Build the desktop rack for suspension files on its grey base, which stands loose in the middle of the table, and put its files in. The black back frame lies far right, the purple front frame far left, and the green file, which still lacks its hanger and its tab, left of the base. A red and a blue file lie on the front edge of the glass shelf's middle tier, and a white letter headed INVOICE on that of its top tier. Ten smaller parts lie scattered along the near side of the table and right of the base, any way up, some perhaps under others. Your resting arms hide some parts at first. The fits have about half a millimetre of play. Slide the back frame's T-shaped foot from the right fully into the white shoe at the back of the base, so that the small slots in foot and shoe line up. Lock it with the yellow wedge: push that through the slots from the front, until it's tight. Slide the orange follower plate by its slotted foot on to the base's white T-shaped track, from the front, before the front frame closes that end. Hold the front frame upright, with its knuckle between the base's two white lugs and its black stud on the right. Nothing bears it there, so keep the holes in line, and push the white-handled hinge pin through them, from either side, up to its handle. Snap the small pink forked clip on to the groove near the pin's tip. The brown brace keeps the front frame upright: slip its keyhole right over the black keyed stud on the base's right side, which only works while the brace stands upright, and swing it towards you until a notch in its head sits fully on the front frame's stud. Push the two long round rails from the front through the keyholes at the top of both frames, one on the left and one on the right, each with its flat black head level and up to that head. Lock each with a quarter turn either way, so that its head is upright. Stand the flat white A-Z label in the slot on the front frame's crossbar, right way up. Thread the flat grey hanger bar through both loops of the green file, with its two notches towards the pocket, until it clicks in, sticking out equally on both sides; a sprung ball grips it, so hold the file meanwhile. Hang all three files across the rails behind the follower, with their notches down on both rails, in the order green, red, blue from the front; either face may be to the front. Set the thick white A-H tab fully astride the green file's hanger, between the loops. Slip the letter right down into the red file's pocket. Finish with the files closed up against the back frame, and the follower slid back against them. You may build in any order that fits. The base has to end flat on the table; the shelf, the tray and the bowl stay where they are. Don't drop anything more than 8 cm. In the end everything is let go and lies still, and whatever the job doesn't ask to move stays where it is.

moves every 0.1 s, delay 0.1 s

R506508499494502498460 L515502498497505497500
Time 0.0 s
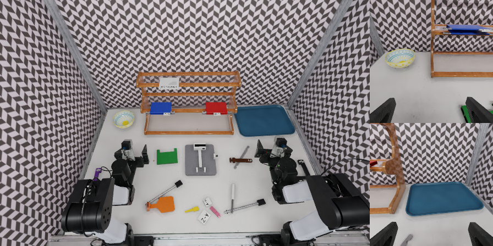C549 R591681379509508599600499491094 L437685378502516599600498498093

R511516497488503496460 L530504495493510494500
R512517497487503495460 L533503495493511494500
R515517498485504495480 L537501494492513492500
R516520500483504494490 L539503495490514491500
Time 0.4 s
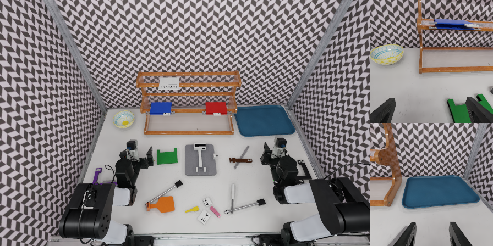C549 R593685378511517598599495489039 L445686376512521597599494489093

R514517501485503495500 L534502496491512492500
R516518500483503495500 L538501496491513492500
R519520500481503495500 L540502495489513491500
R517515500484503496500 L535501496490512492500
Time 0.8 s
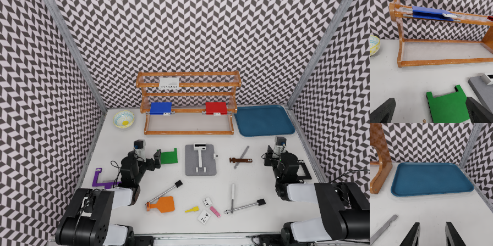C549 R598690378516532593598489487034 L457688374526529592596485478093

R518516500483502496500 L537499495490512492500
R519518498481501496500 L540500494489513491500
R517514499483501497500 L535499495490511492500
R517514499482501497500 L539499494489512492500
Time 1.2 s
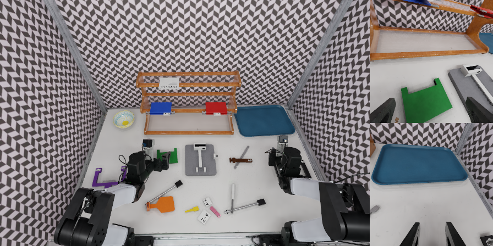C549 R605695378522546586597482484034 L469690373539537584592476468093

R518518498479500498500 L540502494487512493500
R517516497481500499500 L536502495488511494500
R519518496480500500500 L538505493486512494500
R518520493478500500500 L540507492484512494500
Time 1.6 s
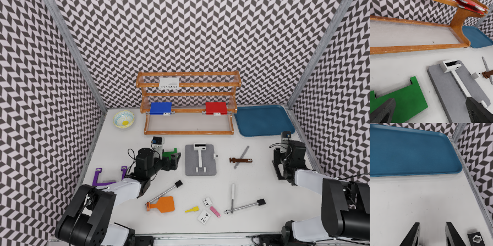C549 R612698379526558577596478485034 L481690371551542575585467460093

R516518494480500500500 L535505493486510494500
R516516493479499501500 L539504492486511494500
R517516491478499502500 L540505491484511495500
R516514492480499502500 L536504493486510495500
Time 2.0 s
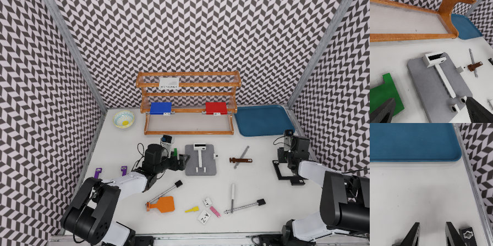C549 R618701378527571565596474487034 L492692369561549562579457456093

R517514489478499503500 L523501494490507496500
R517515486475499504500 L509501496494503498500
R521514483472500506500 L503500498496502499500
R520513480471500507500 L503497501
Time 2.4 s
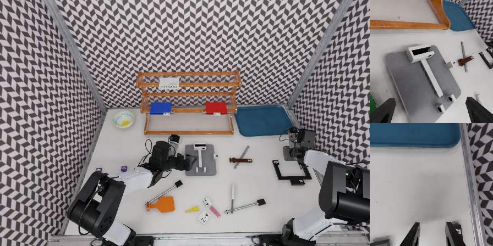C549 R626704378528582550596474490034 L499694367566553553575451455093

R517513474470499509500 L503496502
R513513469469499511500 L503495503
R510511465469498512500 L502496502
R507508463469498514500 L501498501
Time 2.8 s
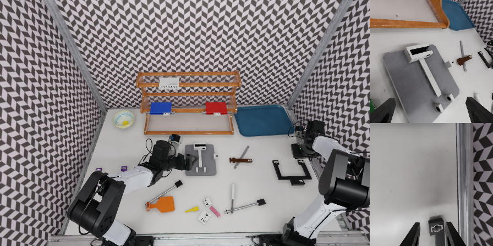C549 R635705375524593528597477494034 L500693367567553552574450455093

R502506461471498515500
R499504461473499515500
R495503464477499514500
R492502466480499513500
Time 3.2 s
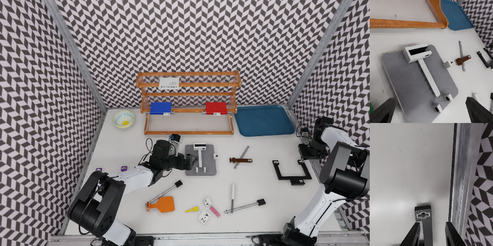C549 R640706369516599507599485498034 L500693367568553551574450455093

R491501470483499511500
R491500474486499510500
R492500477487499510500
R493499479488499509500
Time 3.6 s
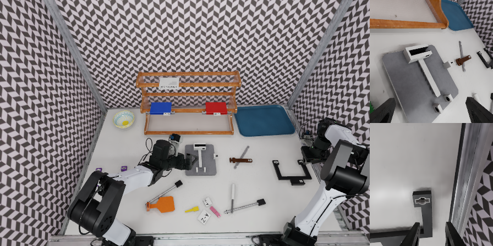C549 R640706363509599495600491499034 L500693367568553551574450455093

R494499480488499509500
R493499481490499509500
R493500484492499508500
R492500486493499506500
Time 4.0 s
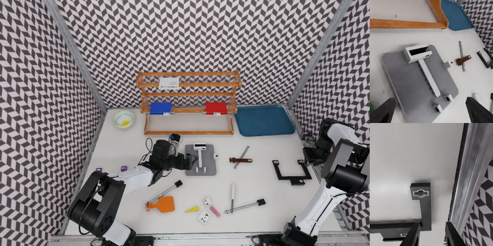C549 R641705360505599489600495499034 L500693367568553551574450455093

R492500489494499506500
R492500491495499505500
R492500491495500505500
R493500492495500505500
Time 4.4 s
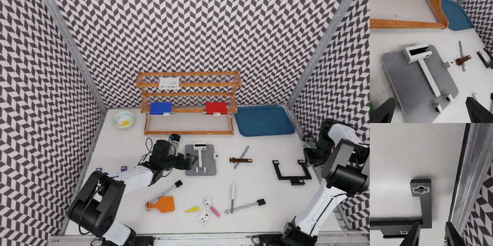C549 R641705359504599487600496500034 L500693367568553551574450455093

R493500493495500504500
R495500494497500503500
R497500495
R498500498
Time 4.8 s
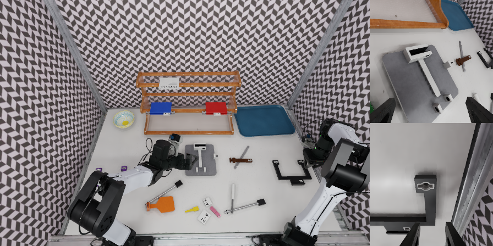C549 R639705358501599483600499500034 L500693367568553551574450455093

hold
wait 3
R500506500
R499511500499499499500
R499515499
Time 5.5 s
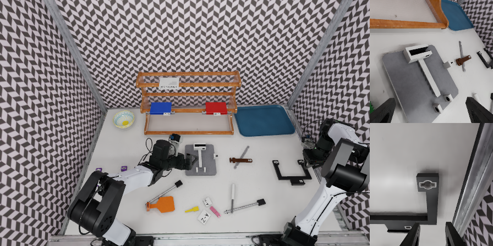C549 R639706357500599483600500500034 L500693367568553551574450455093

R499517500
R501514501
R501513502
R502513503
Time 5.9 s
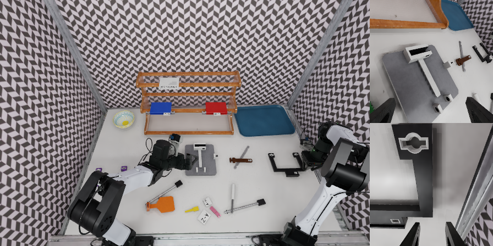C549 R638709357499598482600501500034 L500693367568553551574450455093

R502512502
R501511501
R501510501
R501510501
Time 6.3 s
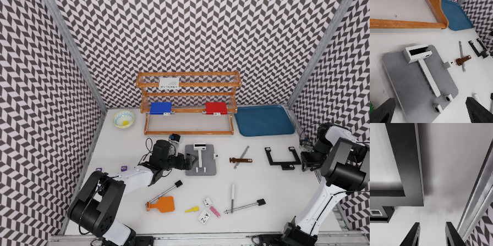C549 R638711357500598482600500500034 L500693367568553551574450455093

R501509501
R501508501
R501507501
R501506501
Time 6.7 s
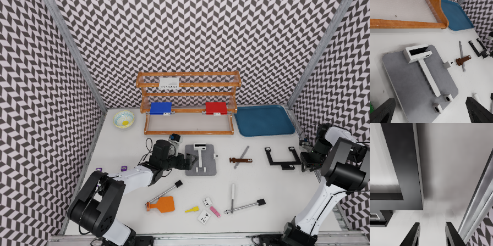C549 R638712357500598482600500500034 L500693367568553551574450455093

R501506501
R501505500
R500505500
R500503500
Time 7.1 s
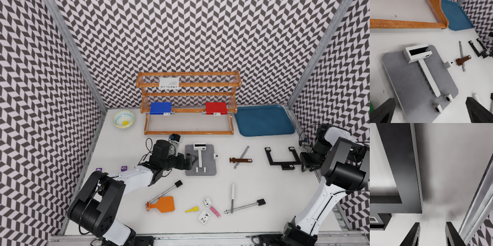C549 R639713357500598483600500500034 L500693367568553551574450455093

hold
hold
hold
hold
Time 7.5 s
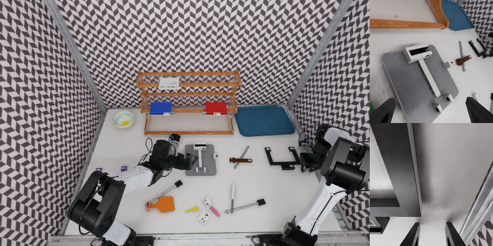C549 R639713357500598483600500500034 L500693367568553551574450455093

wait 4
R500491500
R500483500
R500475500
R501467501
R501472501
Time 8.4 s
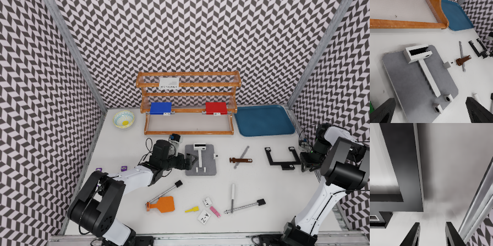C549 R638711357500598481600500500034 L500693367568553551574450455093

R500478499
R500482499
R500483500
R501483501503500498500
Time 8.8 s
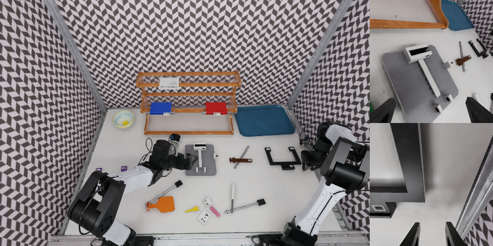C549 R638709357499598480600501500034 L500693367568553551574450455093

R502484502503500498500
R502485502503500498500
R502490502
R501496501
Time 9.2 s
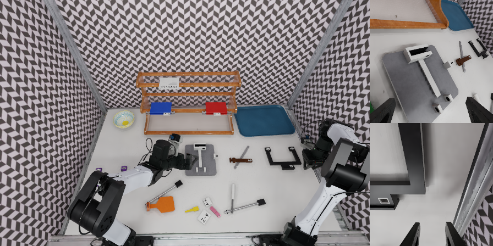C549 R638706357500598482600500500034 L500693367568553551574450455093

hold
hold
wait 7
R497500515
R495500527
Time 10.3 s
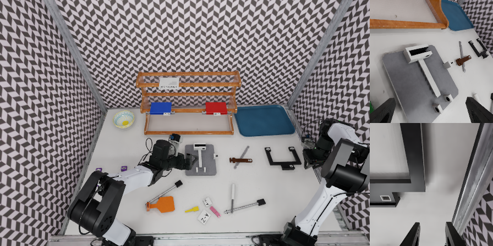C549 R639705357501598483600499500034 L500693367568553551574450455093

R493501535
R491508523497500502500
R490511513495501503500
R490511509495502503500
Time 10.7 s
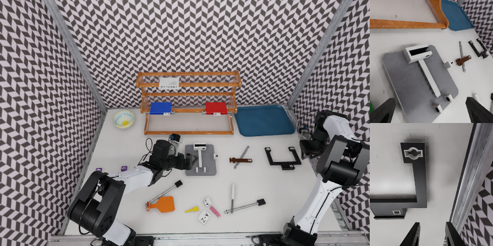C549 R638702368504599486600497502034 L500693367568553551574450455093

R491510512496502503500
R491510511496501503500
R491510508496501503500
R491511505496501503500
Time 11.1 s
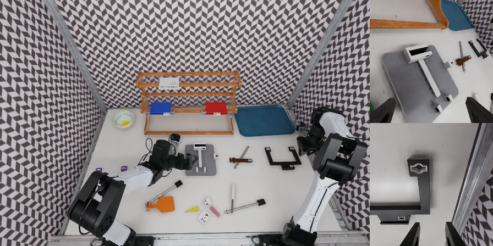C549 R637702373504599486600497502034 L500693367568553551574450455093

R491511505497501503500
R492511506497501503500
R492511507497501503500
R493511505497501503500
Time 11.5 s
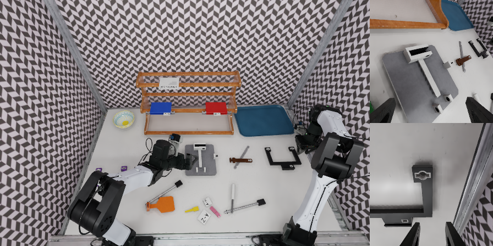C549 R636702375504599485600497501034 L500693367568553551574450455093

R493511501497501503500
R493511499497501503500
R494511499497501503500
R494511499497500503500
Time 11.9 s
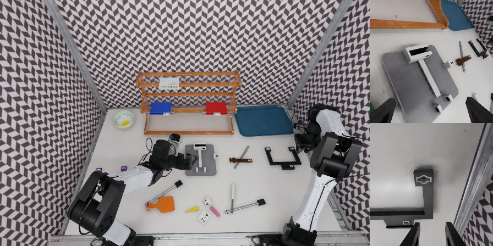C549 R635702377504599485600497501034 L500693367568553551574450455093

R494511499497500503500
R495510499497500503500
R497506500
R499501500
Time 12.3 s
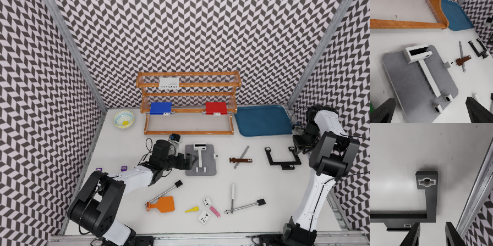C549 R634705376502598482600499501034 L500693367568553551574450455093

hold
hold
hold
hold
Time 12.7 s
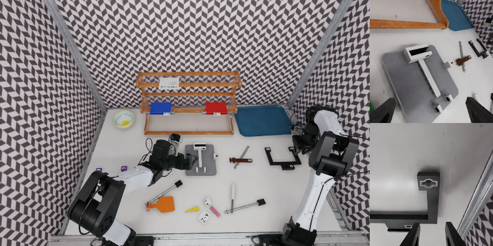C549 R634705376501598482600500501034 L500693367568553551574450455093

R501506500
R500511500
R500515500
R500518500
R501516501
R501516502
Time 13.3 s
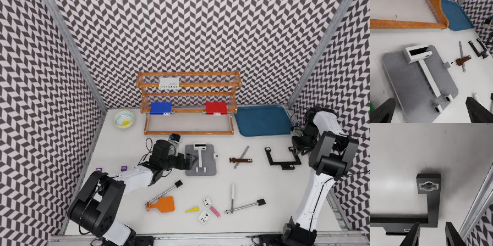C549 R634707376501598482600500501034 L500693367568553551574450455093

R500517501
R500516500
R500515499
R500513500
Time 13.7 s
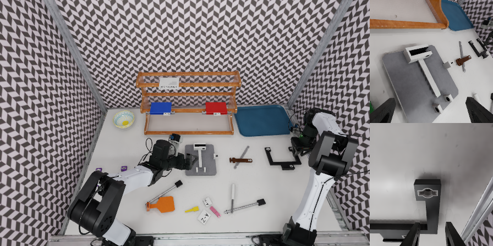C549 R634710376501598482600499501034 L500693367568553551574450455093

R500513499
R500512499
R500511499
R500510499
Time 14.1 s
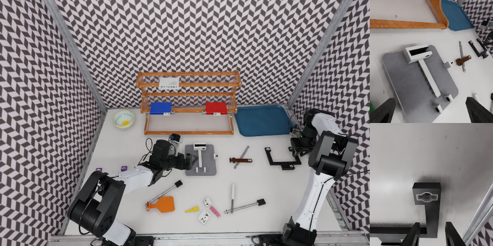C549 R634711377501598483600499501034 L500693367568553551574450455093

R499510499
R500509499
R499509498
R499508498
